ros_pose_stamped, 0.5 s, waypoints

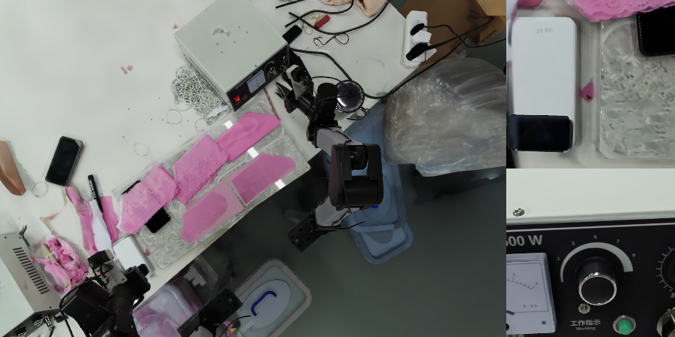R 420 -433 101, 95 -1 -30, -2 -100 -3, 31. L 258 253 180, 36 0 -93, -10 -99 -3, 22. Camera 193 -113 937, 9 -8 -99, -65 -76 0
right_pose: {position: {x: 0.4200, y: -0.4329, z: 0.1012}, orientation: {x: -0.806, y: 0.016, z: -0.591, w: 0.008}}
right_gripper: {position: 0.0306}
left_pose: {position: {x: 0.2579, y: 0.2527, z: 0.1803}, orientation: {x: -0.982, y: 0.052, z: -0.183, w: 0.008}}
left_gripper: {position: 0.0224}

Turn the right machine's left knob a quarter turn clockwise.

right_pose: {position: {x: 0.4314, y: -0.4368, z: 0.1048}, orientation: {x: -0.797, y: 0.007, z: -0.603, w: 0.004}}
right_gripper: {position: 0.0314}
left_pose: {position: {x: 0.2638, y: 0.2471, z: 0.1957}, orientation: {x: -0.976, y: 0.064, z: -0.210, w: -0.010}}
left_gripper: {position: 0.0235}
